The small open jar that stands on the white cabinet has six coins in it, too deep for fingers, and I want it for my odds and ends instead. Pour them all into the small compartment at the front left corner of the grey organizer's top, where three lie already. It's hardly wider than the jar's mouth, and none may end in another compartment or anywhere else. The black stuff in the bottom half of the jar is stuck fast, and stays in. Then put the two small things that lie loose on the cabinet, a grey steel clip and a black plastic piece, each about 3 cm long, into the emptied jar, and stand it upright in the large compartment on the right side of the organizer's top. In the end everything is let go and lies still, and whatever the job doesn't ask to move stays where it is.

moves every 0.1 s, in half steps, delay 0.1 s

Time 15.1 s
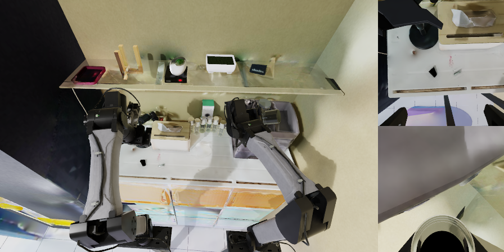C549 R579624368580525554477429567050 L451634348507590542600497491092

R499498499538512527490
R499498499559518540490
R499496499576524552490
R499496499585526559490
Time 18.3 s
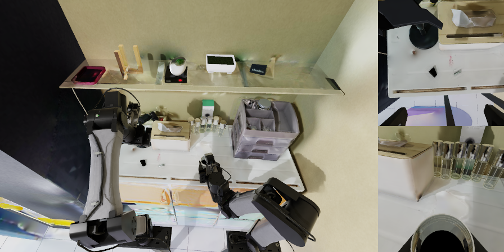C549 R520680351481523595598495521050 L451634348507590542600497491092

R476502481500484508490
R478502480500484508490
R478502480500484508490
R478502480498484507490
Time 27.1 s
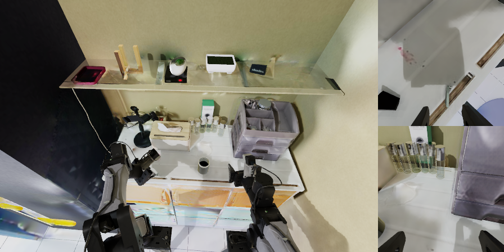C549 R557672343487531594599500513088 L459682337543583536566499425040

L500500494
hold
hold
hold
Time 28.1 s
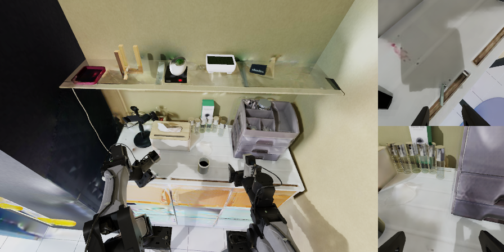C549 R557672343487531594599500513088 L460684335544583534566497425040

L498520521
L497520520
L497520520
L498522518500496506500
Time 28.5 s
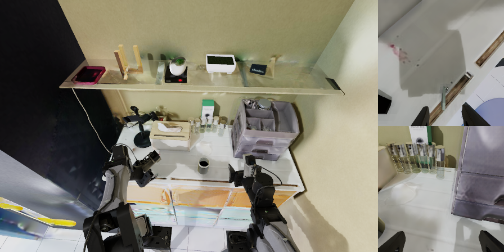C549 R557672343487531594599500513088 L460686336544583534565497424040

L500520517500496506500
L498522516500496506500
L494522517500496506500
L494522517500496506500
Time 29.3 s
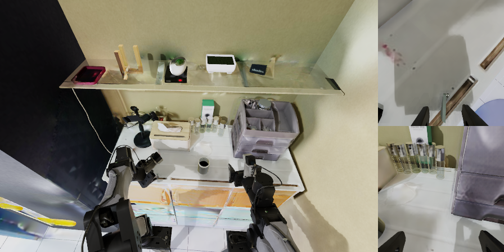C549 R557672343487531594599500513088 L462690337544583534565496424040

L496524515501496507500
L494522517501496507500
L493522515501496507500
L491522514500496506500
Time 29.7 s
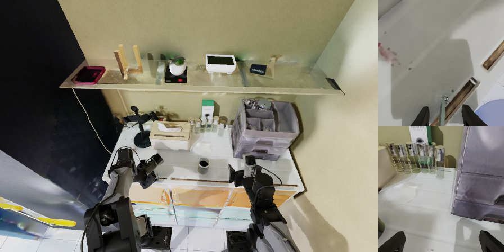C549 R557672343487531594599500513088 L462693337544583534565496424040

L491522514500498506500
L490524510500498506500
L500500500500500500500
L500500500500500500500
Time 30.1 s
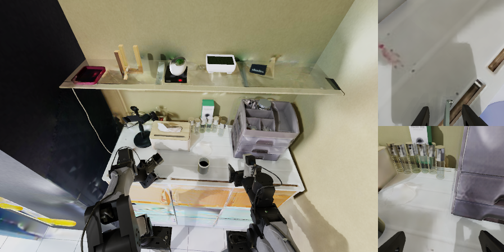C549 R557672343487531594599500513088 L462693339544582536565498424040

hold
hold
L501500501500500500495
L501500501500500500495
L501500501500500500492
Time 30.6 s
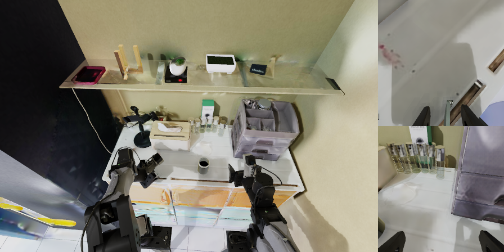C549 R557672343487531594599500513088 L462693339544582536565498424037

L501500501500500500492
L501500501500500500492
L501500501500500500492
L500500500500500500492
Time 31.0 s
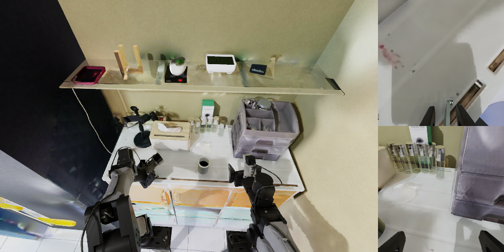C549 R557672343487531594599500513088 L462693339544582536565498424023

L499500501500500500492
L499500501500500500492
L501500501500500500493
L501500501500500500494
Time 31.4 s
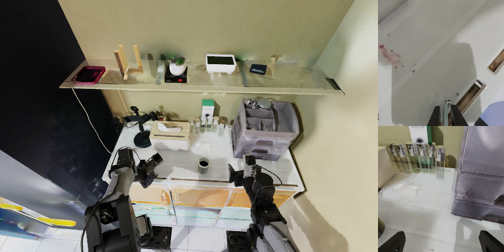C549 R557672343487531594599500513088 L462693339544582536565498424013

L500500500500500500495
L499500501500500500495
L499500501500500500495
L499500501500500500495
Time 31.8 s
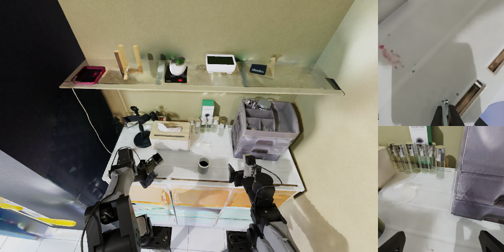C549 R557672343487531594599500513088 L462693339544582536565498424009

L500500500500500500506
L499490499
L494478497
L497454494499498501500
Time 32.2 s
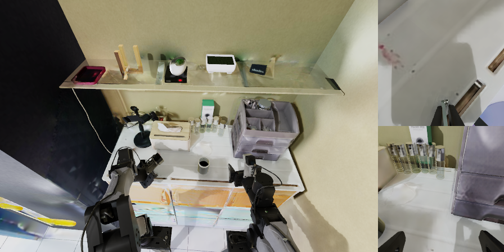C549 R557672343487531594599500513088 L462693338544582535565497424009

L499428496
L525420506500490506500
L552430508493482507500
L578446508484474510500
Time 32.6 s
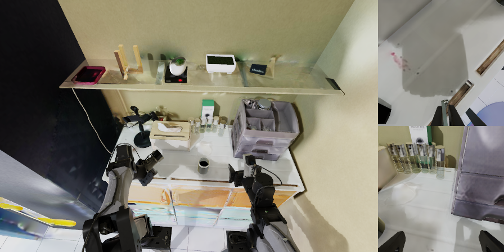C549 R557672343487531594599500513088 L465684338544582536565499424009

L578450517481462512500
L577448528483452514500
L577444537486444514500
L584444544486438517500
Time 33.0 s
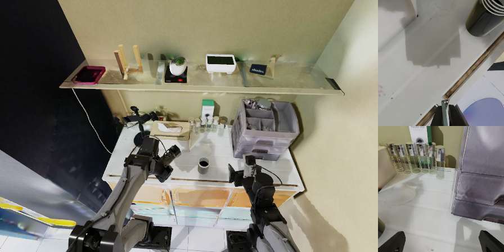C549 R557671343487531594599500513088 L483677337539587530568495427009

L590446547484434518500
L597444548486434520500
L595442547488434520500
L588450542488436520500
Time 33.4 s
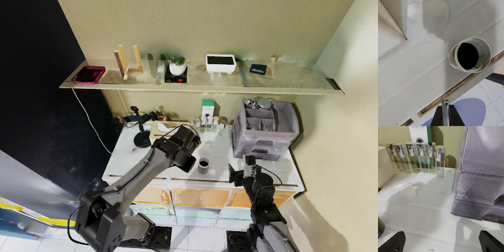C549 R557671343487531594599500513088 L504668341527593526581493441009

L583458537490440521500
L546492528493452518500
L515522519498464516500
L486534511501474513500
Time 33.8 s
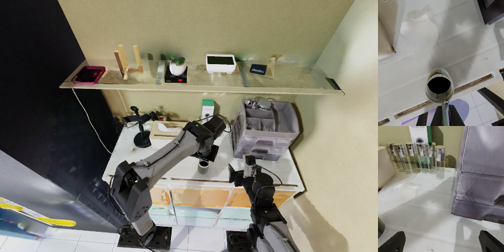C549 R557671343487531594599500513088 L520663345516596523592494460009

L484530515505482511500
L488522520507486510500
L494512523510490507500
L497508525511492506500
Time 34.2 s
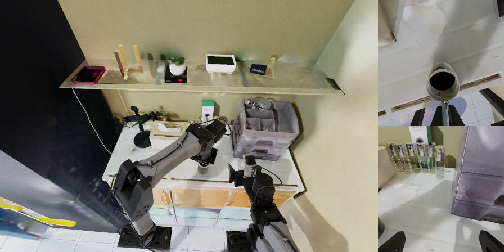C549 R557671343487531594599500513088 L518666344513597521594495465009

L498508524510494507500
L498506524511494506500
L500504525511494506500
L500504525511494506500
L500504525511494506500
L500504525511494506500
L500504525511494506500
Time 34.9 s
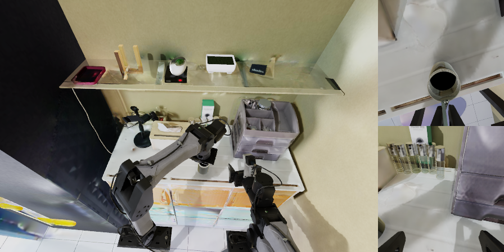C549 R557671343487531594599500513088 L518667344512597521594496466009

L500504523510496504500
L503504517508496503500
L503500511
L501500507
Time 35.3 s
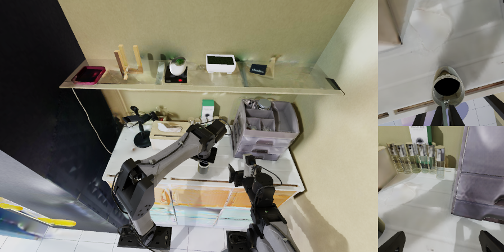C549 R557671343487531594599500513088 L518667346510596525595499468009

L501500504
hold
hold
hold
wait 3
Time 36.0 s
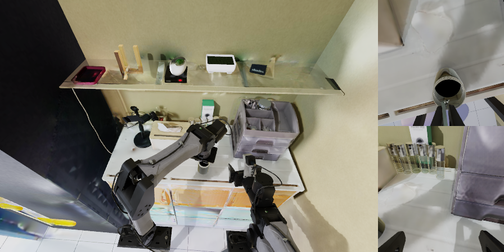C549 R557671343487531594599500513088 L518667347509596526595499469009

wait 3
L503510503497502500500
L504518507
L504530510
L504536510496502499500
L501538507
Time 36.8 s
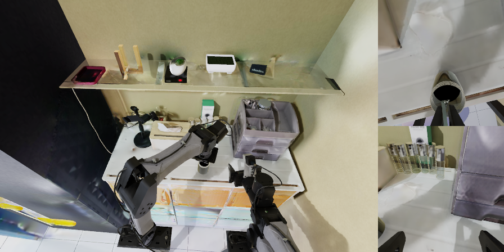C549 R557671343488531594599500513088 L519670348509596526595500468009

L501536504
L500528503
L500522503
L503512503
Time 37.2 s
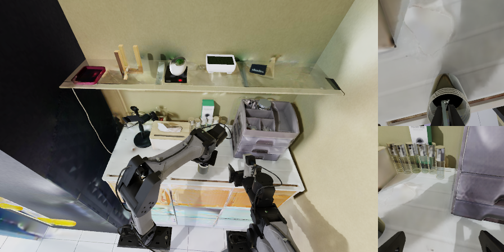C549 R557671343488531594599500513088 L519675348508596525595500468009

L500508503
L499506501497504497514
L497506500497504497511
L496506499496504499506
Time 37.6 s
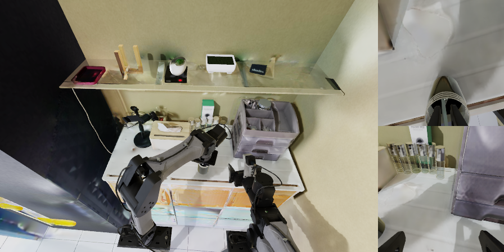C549 R557671343488531594599500513088 L519676348509596526595500468021

L494506497
L494504497
L494504497
L494504497
L496504496
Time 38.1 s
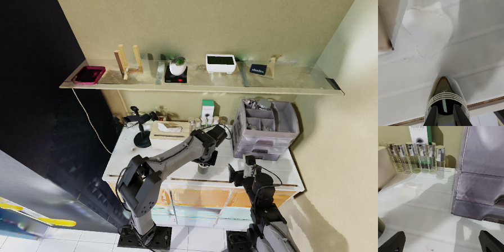C549 R557671343488531594599500513088 L519676348509596526595500468020

L497492497
L499478499
L496448496499500499500
L493420496501498499500
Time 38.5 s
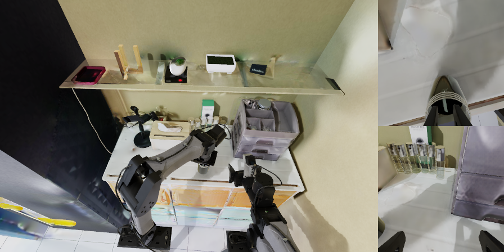C549 R557671343488531594599500513088 L519676348510596525594499467020

L455418482510486496538
L413432465514476495538
L371444450521462493519
L354444453530454491500
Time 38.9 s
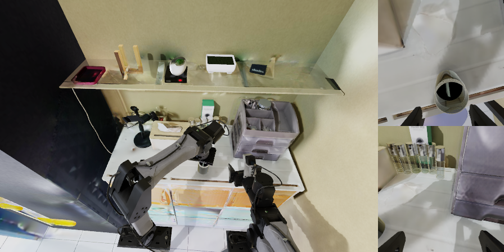C549 R557671343488531594599500513088 L514667346511595530596498472058

L353458467531450492500
L357472482531450492500
L360488505527450496500
L363500519524450499500
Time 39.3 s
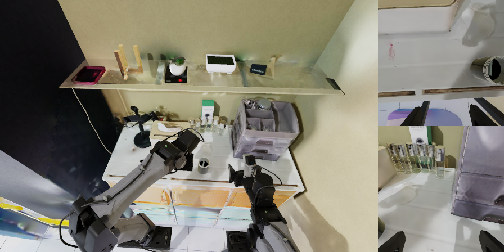C549 R557671343488531594599500513088 L490663339506590543600497494058

L367510535521452502500
L371520545518456505500
L372524552517460506500
L375522555517464509500
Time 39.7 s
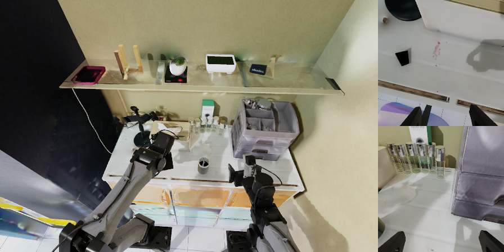C549 R557671343488531594599500513088 L467669342491588546597498523058

L383524558517470509500
L393530559514474509500
L430540554513484507500
L461542549513494504500
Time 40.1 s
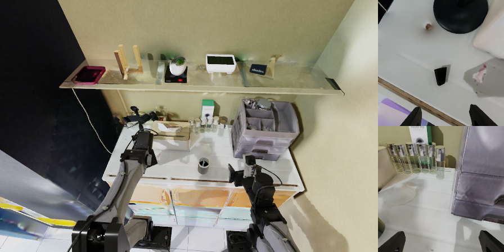C549 R557671343488531594599500513088 L446676348478587544590501543058

L485530539514502503500
L494514534514504500500
L497498528514502500500
L500490523511502500500
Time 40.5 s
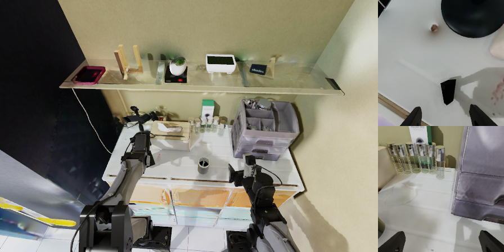C549 R557671343488531594599500513088 L443683351476586545589502545058

L501490516508502500500
L501492510506502500500
L500494508
L500494508
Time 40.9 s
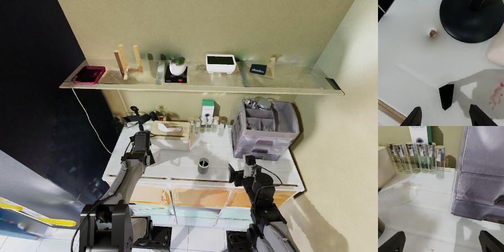C549 R557671343488531594599500513088 L443683352476585547590501544058

L501494507
L501494507
L501494507
L501494507
L501494507
L501494507
L501496504
L500496503
hold
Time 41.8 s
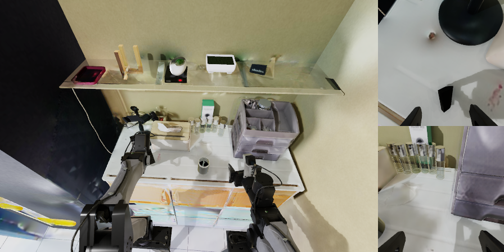C549 R557671343488531594599500513088 L443683353476584548590501544058

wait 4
L500502503
L500508503
L497512503
L499518501
L497522503
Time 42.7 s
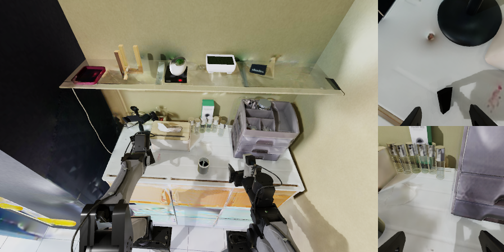C549 R557671343488531594599500513088 L443683354476584549590500544058

L499520504
L499520504
L497518506501500499500
L499518504
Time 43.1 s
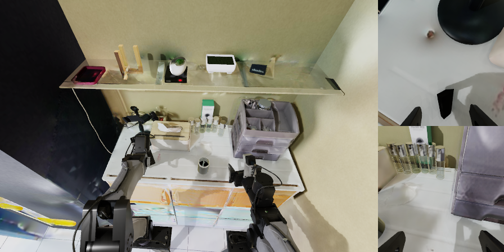C549 R557671343488531594599500513088 L442686354476584549590500544058

L499518504
L499518504
L499518504
L499520504
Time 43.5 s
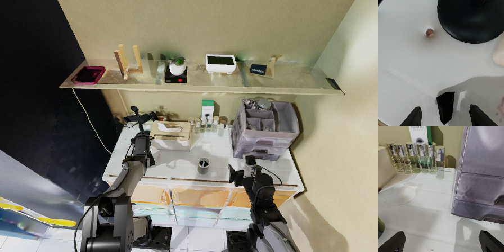C549 R557671343488531594599500513088 L442689354477584549590499544058

L499520504
L499518504
L497518503
L499518501
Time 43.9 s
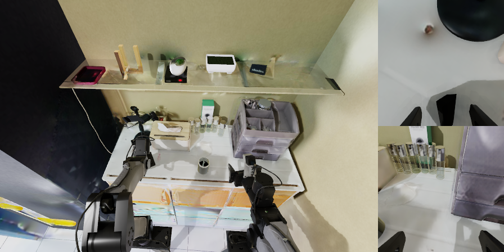C549 R557671343488531594599500513088 L442691355477584549590499544058

L500518500
L501520499
L503520497
L500500500
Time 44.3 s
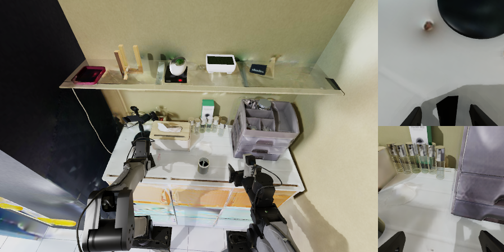C549 R557671343488531594599500513088 L442693355476583550590499544058

L500500500500500500500
hold
hold
L501500499499500499495
L501500499499500499495
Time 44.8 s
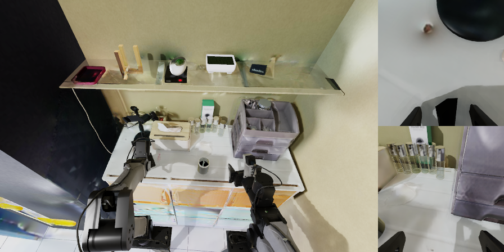C549 R557671343488531594599500513088 L441693355476583551590499544057

L500500497499500499492
L500500497497500500492
L501500499499500501492
L501500499499500501492
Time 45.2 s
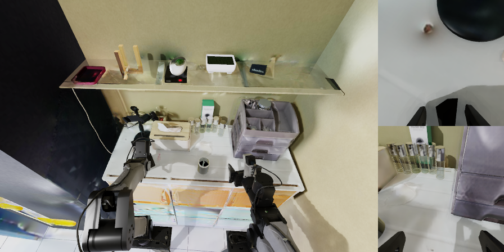C549 R557671343488531594599500513088 L441693355477583551590499544046

L501500499499500501492
L501500499499500501492
L501500499499500501492
L500500497499500501492
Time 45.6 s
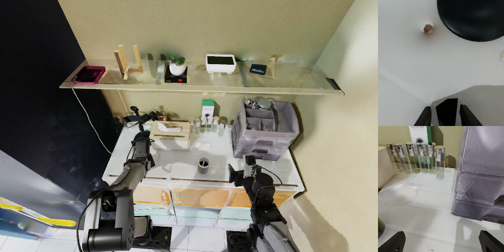C549 R557671343488531594599500513088 L441693355477583551590499544034

L499500499497500500492
L499500499499498501492
L500500497499500501492
L500500497499500501492
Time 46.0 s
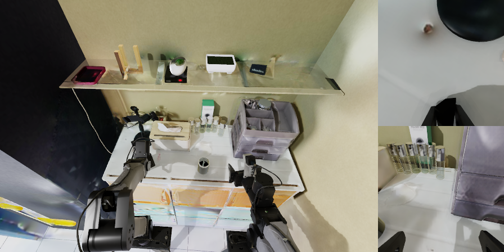C549 R557671343488531594599500513088 L441693355476583551590499544023

L497500497500498500492
L499500499500498500495
L499500499497500500495
L501490496497500500506
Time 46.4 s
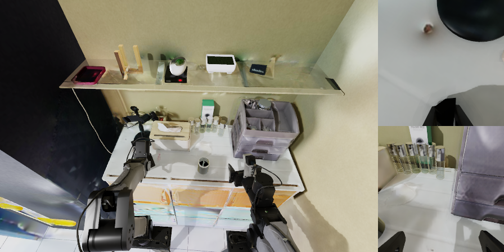C549 R557671343488531594599500513088 L441693355476583551590499544022

L503478492
L517452483497502500500
L529424478497504500500
L571412481494518500500
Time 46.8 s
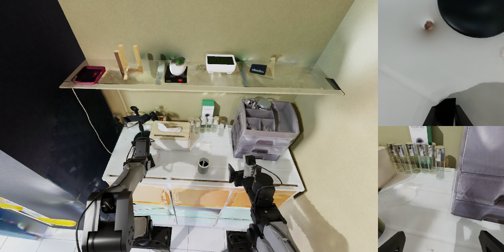C549 R557671343488531594599500513088 L443691354477584549590499543022

L605420482489526500500
L631440474480534500500
L632452467476534501500
L629458467475532502500
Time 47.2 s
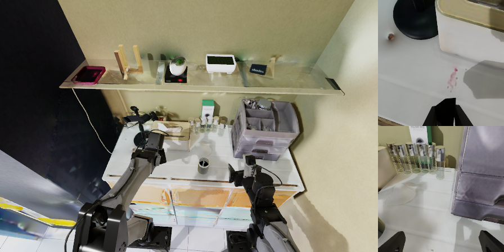C549 R557671343488531594599500513088 L462678354489585552597499523022

L626460469473530504500
L626460469472532505500
L626456469474532505500
L628456468473534504500
